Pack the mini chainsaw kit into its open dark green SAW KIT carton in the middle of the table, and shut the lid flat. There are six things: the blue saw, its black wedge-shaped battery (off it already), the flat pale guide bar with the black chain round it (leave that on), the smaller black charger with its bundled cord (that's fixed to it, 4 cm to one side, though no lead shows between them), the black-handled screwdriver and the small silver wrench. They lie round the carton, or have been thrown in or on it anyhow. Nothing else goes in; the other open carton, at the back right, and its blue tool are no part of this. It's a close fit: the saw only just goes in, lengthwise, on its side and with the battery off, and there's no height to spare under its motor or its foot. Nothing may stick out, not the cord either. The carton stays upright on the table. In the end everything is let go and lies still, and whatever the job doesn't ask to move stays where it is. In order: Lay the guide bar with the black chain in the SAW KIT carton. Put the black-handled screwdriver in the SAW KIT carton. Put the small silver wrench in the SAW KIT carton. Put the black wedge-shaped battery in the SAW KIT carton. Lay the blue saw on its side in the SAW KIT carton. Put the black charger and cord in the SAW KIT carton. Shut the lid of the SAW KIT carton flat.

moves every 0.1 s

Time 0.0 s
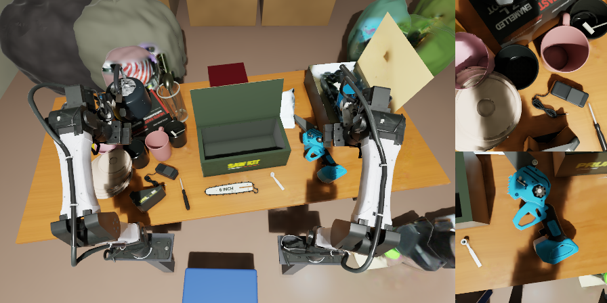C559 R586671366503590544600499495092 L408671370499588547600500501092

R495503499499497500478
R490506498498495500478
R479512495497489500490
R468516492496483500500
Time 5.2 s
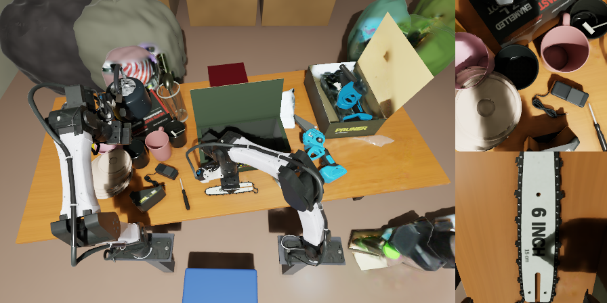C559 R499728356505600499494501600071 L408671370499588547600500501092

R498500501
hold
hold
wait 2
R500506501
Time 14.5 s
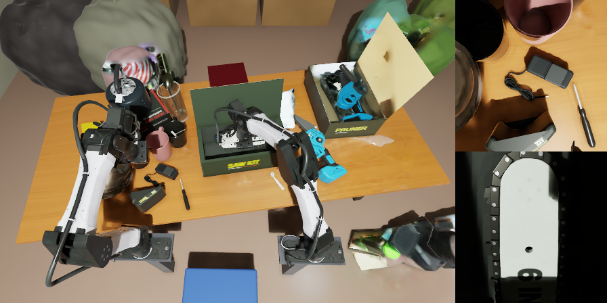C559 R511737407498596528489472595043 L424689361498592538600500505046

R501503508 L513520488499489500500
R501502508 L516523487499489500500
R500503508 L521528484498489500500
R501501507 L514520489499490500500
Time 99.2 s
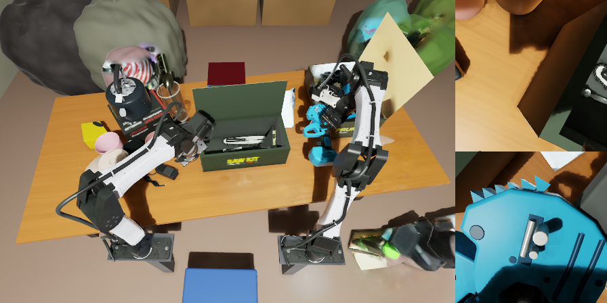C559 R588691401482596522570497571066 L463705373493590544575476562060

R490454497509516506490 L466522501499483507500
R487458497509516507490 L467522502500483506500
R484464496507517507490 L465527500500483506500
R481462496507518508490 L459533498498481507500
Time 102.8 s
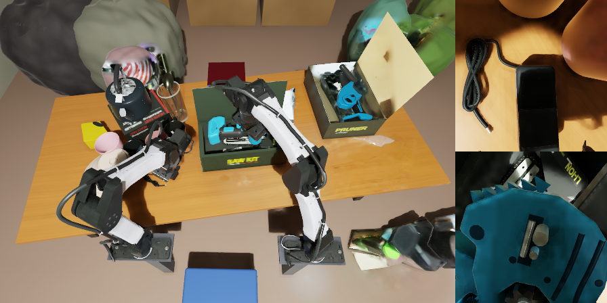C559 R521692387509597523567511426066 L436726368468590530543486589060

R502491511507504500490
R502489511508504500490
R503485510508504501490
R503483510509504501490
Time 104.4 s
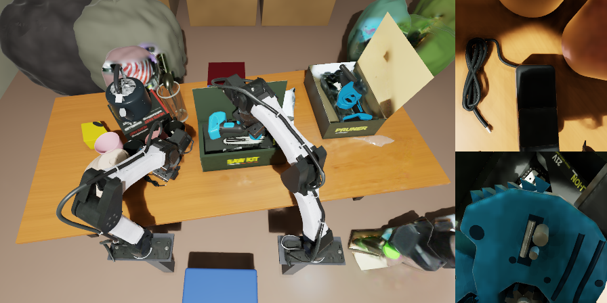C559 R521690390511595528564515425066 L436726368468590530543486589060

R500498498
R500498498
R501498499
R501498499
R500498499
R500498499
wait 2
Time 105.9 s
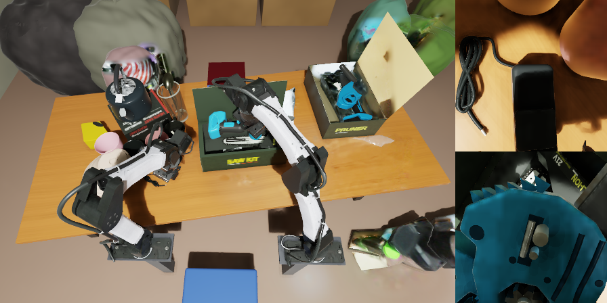C559 R521690390510595528564516425066 L436729369469590531543484589060

R490544505489498496490 L490528506
R488550506489498495490 L488529505
R485557508488498494490 L488528505
R485557507488499494490 L490523504
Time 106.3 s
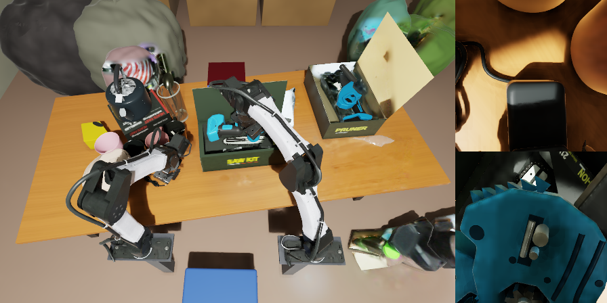C559 R519696392511596524565511425066 L434739372469590531543484589060

R485555505488499495490 L491520503
R485551504490499496490 L493515502
R485546503493499498490 L494511501
R487544502494499498490 L495507500
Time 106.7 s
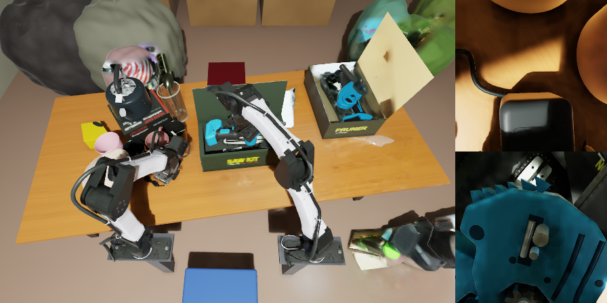C559 R516704395513597522565508425066 L433742373469589532544484588060

R492547497492500497490 L496507498
R495546494492500496490 L496507496497499500500
R496544495493500497490 L496507496497499500500
R496540494494500497490 L496507497497499500500
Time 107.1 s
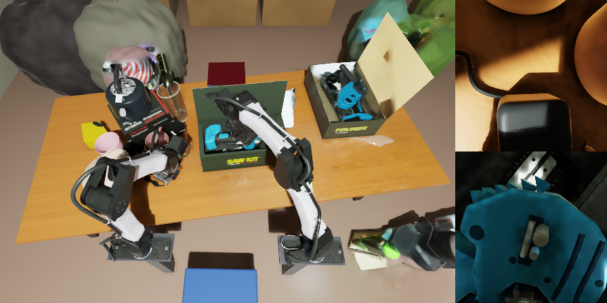C559 R515713395514597519565506424066 L432742373469589532544484588060

R497534494494499498490 L496507497497499500500
R497528494495499498490 L496507496497499500500
R497525494495499499490 L496507496497499500500
R498524494495499499490 L496507496497499500500
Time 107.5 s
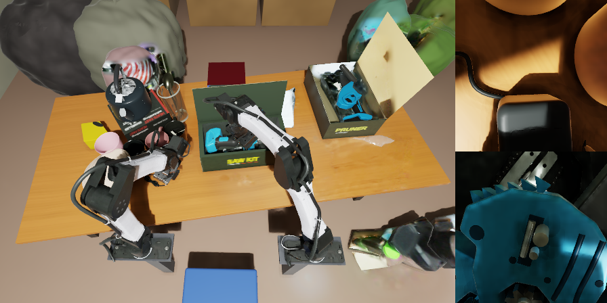C559 R515718395515597518565504424066 L432742373469589532544484588060

R498524494495499499490 L496507496497499500500
R498521493496499499490 L497507496497499500500
R498520494496499499490 L497507496497499500460
R498518493496499499490 L497507496497499500460
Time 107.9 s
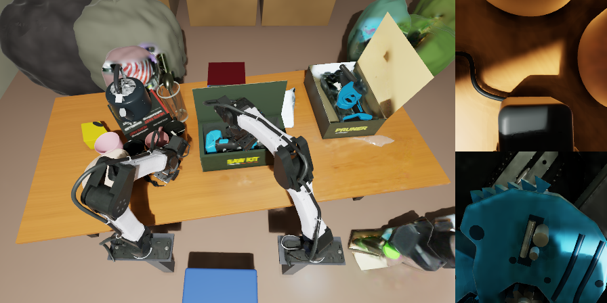C559 R515721395515597518565504424066 L432742373468589532544484588042

R498515494496499499490 L498505497498499499460
R498514493496499499490 L498505497498499499460
R499514493496499499490 L498505497498499499460
R499514493496499499490 L498505497
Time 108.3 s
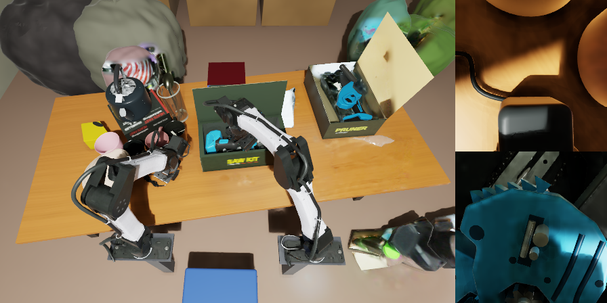C559 R515722395515597518565504424066 L432742373468589532544484588042

R499513493496499499490 L498505497
R499512493496499499490 L498505497
R499511493496499499490 L498505497
R499510494496500499490 L498505497
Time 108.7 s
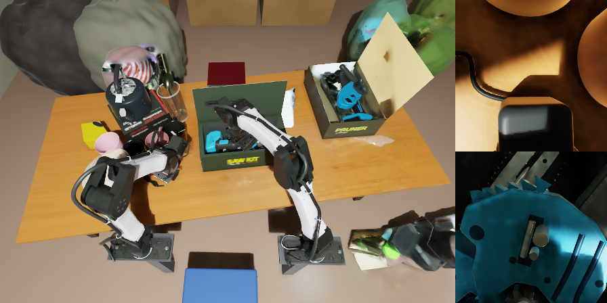C559 R515722395515597518565504424066 L432742373468589532544484588042

R498510494497500499490 L498505497
R498510494497500499490 L498505497
R499509494497500499490 L498505497
R499509494497500499490 L498505497
R499509495497500500490 L498505497
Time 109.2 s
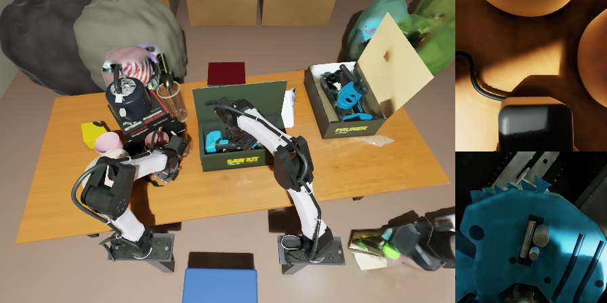C559 R515722395515597518565504424066 L432742373468589532544484588042

R499509495496500500490 L498505497
R499508495496500499490 L498505497
R499508496497500499490 L498505497
R498508497 L498505497
R498508497 L498505497
R499508497 L498505497
R498508497 L498505497
R498508496 L498505497
R498508497 L498505497
R499508497 L498505497
R499508497 L498505497
R498508497 L498505497
R499507497 L498505497
R499507497 L498505497
R499507497 L498505497
R499507497 L498505497
R499507497497500500514 L499503496
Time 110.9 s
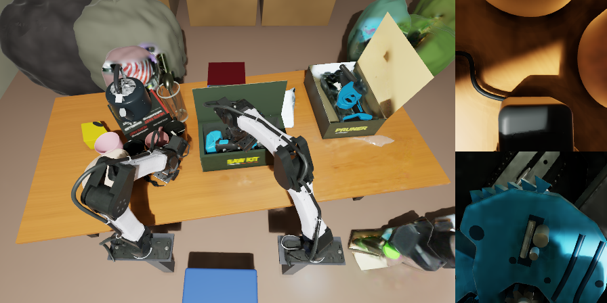C559 R515722395515597519565504424067 L432742373468589532544484589042

R499507497497500500509 L500502496498498499490
R498507497497500500507 L501495495498496499490
R501509496496499499500 L502489495498495499490
R500509496497499499500 L503479498499495499490
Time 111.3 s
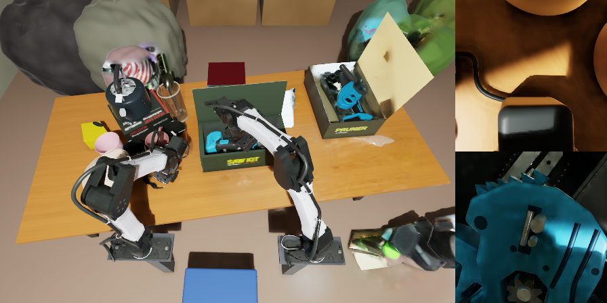C559 R514722395515597519565505424074 L431742370466591526542490590041

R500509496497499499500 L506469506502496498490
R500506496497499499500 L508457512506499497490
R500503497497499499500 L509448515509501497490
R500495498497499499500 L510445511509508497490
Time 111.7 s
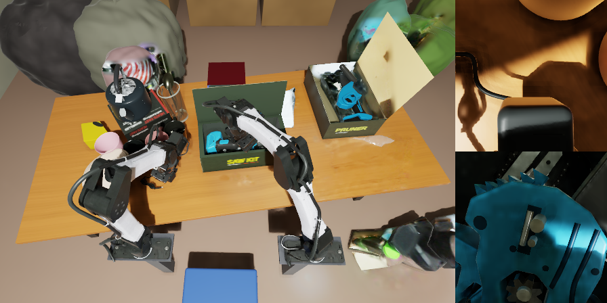C559 R514722395515597518565504424074 L431735368466592521541494591041

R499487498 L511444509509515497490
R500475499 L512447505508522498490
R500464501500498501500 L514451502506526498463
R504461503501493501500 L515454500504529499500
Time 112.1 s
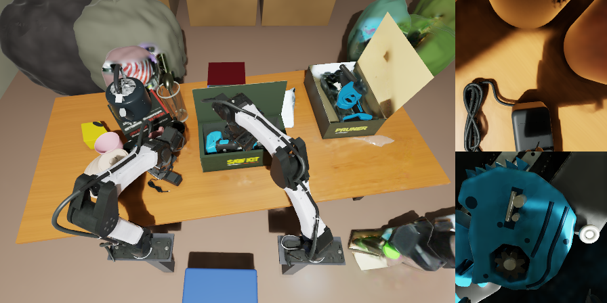C559 R514716391516598511566497425074 L432724368472592529555491583000

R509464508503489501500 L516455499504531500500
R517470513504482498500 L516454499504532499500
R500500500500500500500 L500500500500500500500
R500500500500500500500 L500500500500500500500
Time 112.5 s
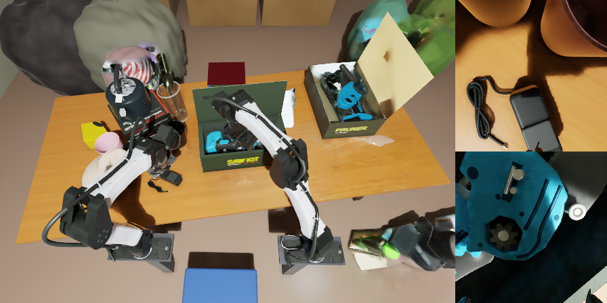C559 R513713387514599505572493431074 L433719366478592531570493571000

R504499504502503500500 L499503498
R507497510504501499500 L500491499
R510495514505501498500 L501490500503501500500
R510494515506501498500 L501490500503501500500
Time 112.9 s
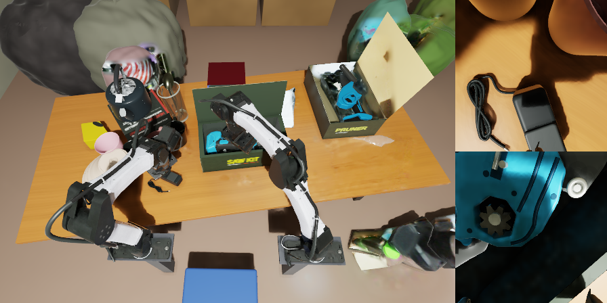C559 R512714385513599501572491431074 L433721366477593530569494572000

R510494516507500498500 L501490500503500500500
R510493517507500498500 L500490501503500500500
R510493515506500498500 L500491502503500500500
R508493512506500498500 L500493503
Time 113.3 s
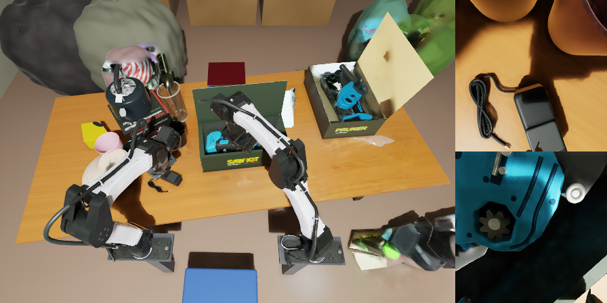C559 R513714386515599503571492431074 L433720365478593531569493572000

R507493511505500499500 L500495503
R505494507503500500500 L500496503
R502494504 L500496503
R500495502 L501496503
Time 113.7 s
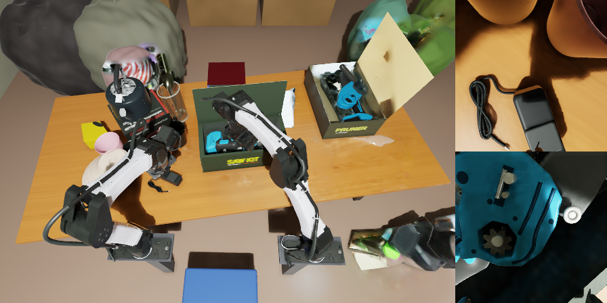C559 R514714388516599506571493430074 L433719366478592532569492572000

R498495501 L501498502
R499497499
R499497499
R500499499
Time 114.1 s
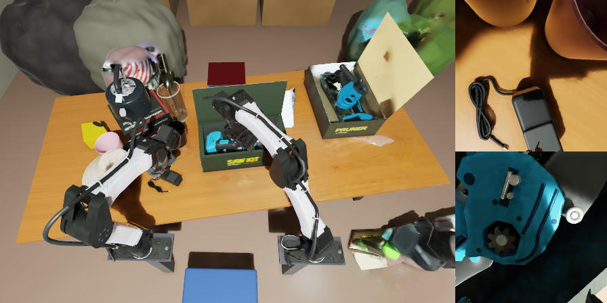C559 R514713389515599506571493430074 L433718366477592532569492572000

R500498499
R499494499502500502500 L501501500500500500540
R498489501505500503500 L501502499500499500540
R501480500505497503500 L501504499499498500540
R505473498504494501500 L501506499499497500521
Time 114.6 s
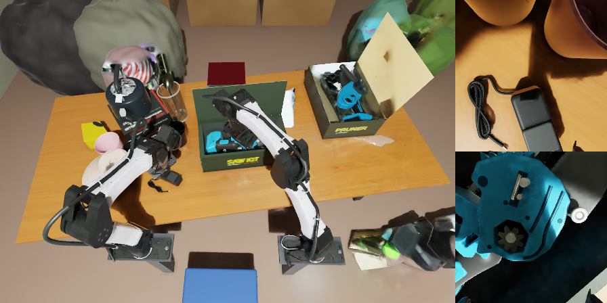C559 R514710389513599510572498431074 L433718366477592532569492572053

R511474497502488498500 L502508499499496501512
R515477499501482497500 L502511498498495501500
R520480499500478495500 L502514498498494502500
R524481498499475493500 L502516498497493502500
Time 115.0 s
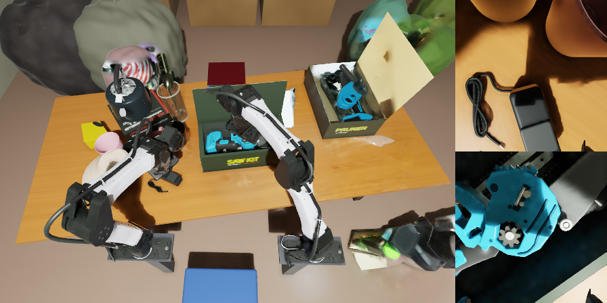C559 R517704390512598513582497443074 L435720366476592531567492574059

R525485495498473491500 L502517498497493502500
R525489494497472490500 L502518498497492502500
R525491493497471489500 L502518498498492502500
R525491493497471489500 L503519498498491502500
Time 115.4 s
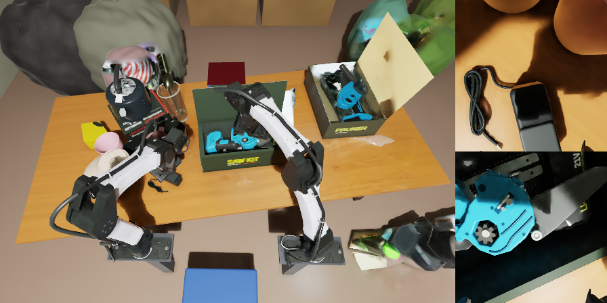C559 R525700389517597514594489467074 L436723365472592528562495578059

R525489495497471490500 L503520498498491502500
R524489496497472490500 L503521498498490502500
R524490497497472490500 L503521498498490502500
R523491496497471490500 L503521498497489502500
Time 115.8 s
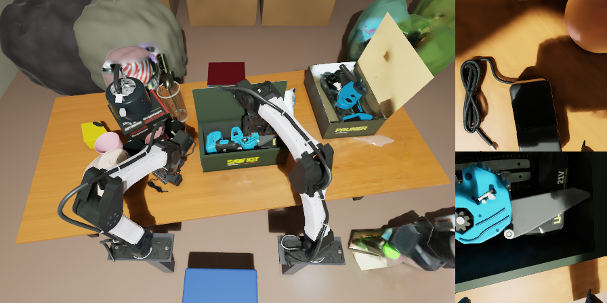C559 R532697389521596517598480494074 L438728365468592524556498583059

R523491496498471491500 L504522498497489502500
R523490495499471491500 L505521499498489502500
R523490495500471491500 L502524501499490502500
R523490494500471491500 L499529504500491502500
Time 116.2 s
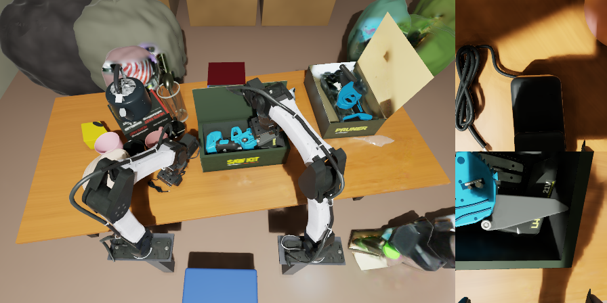C559 R538693389521595524594474520074 L439734365465592519548500587059

R523491494501471492500 L495530503500494501500
R523492494501471492500 L490531499498496502500
R523493494501471492500 L487527493496497503500
R522494493501471492500 L487524492495498503500
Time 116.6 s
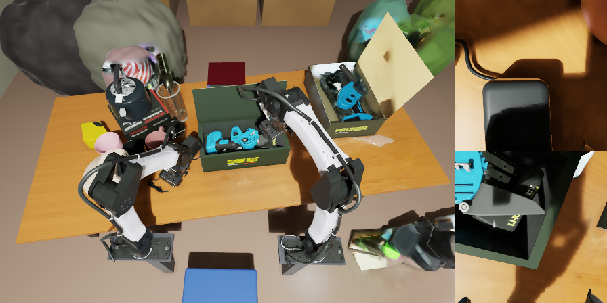C559 R545689389520592534584466543074 L440740367465591521547498588059

R520495493500470492500 L488518492496498503500
R518496492500470493500 L489515492496498502500
R516496492500469495500 L489513492496498502500
R515497492500469496500 L489513492495498502500
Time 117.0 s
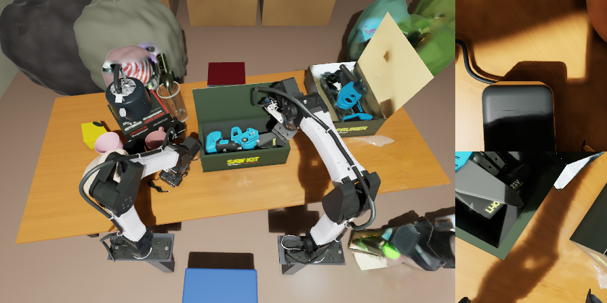C559 R553684388516589543568458561074 L440741367465591521546497589059

R513498492501469497500 L490513492495499502500
R509500492500471497500 L490513492495499502500
R504502492499475498500 L493510493496499502500
R500504494499479499500 L496505496
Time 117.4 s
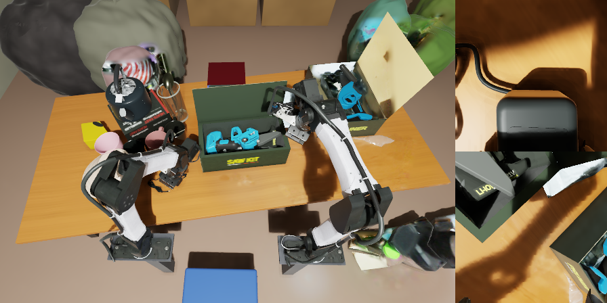C559 R559681387510587549550453573074 L438743366463591518545501589059

R499505495499482501500 L499503498
R500505495499484501500 L499503498
R500504495500484502500 L499503498
R497504495499487502500 L499503498
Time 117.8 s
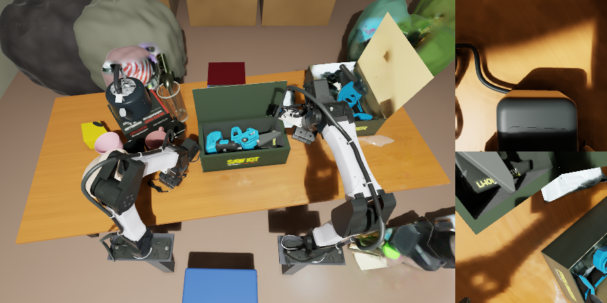C559 R561681387505586551539451578074 L438743366463591518545501589059

R497504495499488502500 L499503498499500500460
R497504496499488502500 L499503498499500500460
R497505496499491503500 L500503498499500500461
R494505496499493503500 L501503498499500499462
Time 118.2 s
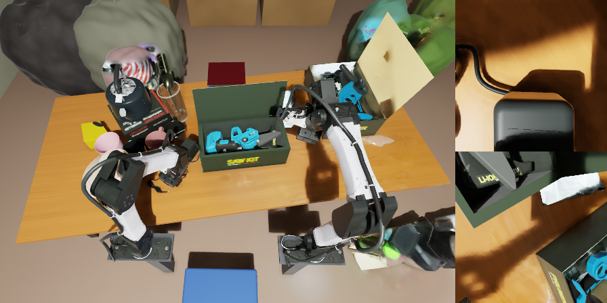C559 R563680387501585552532450580074 L437743366463591518545501589039

R492506496499495503500 L501503498499500499462
R493507496498496503500 L501503498499500499462
R493507496498497504500 L501503498
R493507497498498504500 L501503498
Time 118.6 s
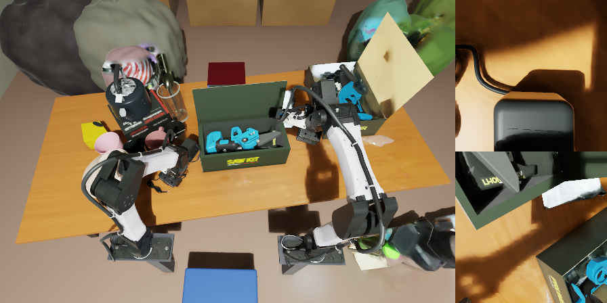C559 R562680386499586552531451582074 L437743366463591518545501589039

R495505498499498503500 L501502498
R497503499 L501503498
R498501499 L500503498
L500503498
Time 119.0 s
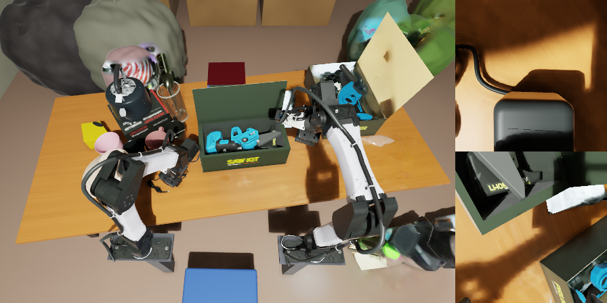C559 R561681386496586551531452582074 L437743366463591518545501589039

L501503497
L501503497
L500503498
L501501499
L501499500
L501489501
L501479503
L504466503500504499490
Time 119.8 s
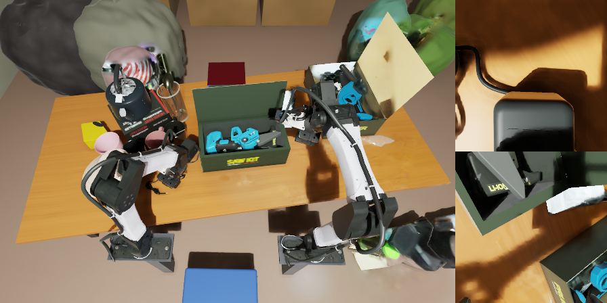C559 R561681386496586551531452582074 L436742363461591513545507589039

L509455509504508497490
L513449511507516496490
L515448509508522495490
L515450506507526496490
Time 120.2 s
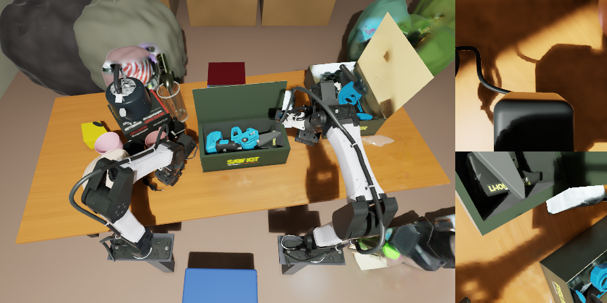C559 R561681386496586551531452582074 L436733363464592517556507583039

L517452503506529497490
L517454500505530498490
L516454499505531498490
L516453499505531498490
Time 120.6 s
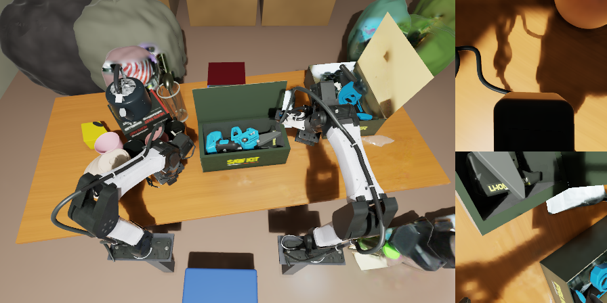C559 R561681386496586551531452582074 L437723361470592525576507565039

L516452499505531497490
L517452499505532497490
L518452499505532497490
L521456500505532497490
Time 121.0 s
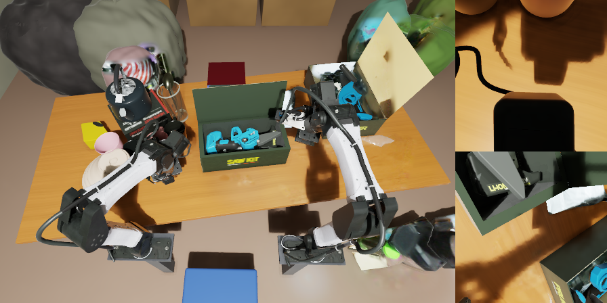C559 R561681386496586551531452582074 L439715360479593531591507541039

L523459503506532497490
L528467507505532497490
L532472511505532497490
L535476513505532497490
